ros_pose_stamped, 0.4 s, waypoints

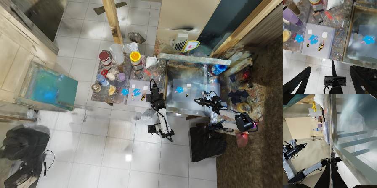R 262 -74 105, 32 90 -30, -15 -26 -95, 2. L 273 362 296, 45 2 -90, 2 -100 -1, 94. Camera -12 481 1425, 26 -1 -96, -4 -100 0
right_pose: {position: {x: 0.2619, y: -0.0735, z: 0.1053}, orientation: {x: -0.790, y: 0.161, z: -0.086, w: 0.586}}
right_gripper: {position: 0.0020}
left_pose: {position: {x: 0.2734, y: 0.3622, z: 0.2957}, orientation: {x: -0.973, y: -0.010, z: -0.229, w: 0.007}}
left_gripper: {position: 0.0940}

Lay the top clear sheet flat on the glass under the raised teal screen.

right_pose: {position: {x: 0.2550, y: -0.1101, z: 0.0920}, orientation: {x: -0.789, y: 0.140, z: -0.095, w: 0.590}}
right_gripper: {position: 0.0000}
left_pose: {position: {x: 0.2733, y: 0.3621, z: 0.2957}, orientation: {x: -0.973, y: -0.009, z: -0.229, w: 0.006}}
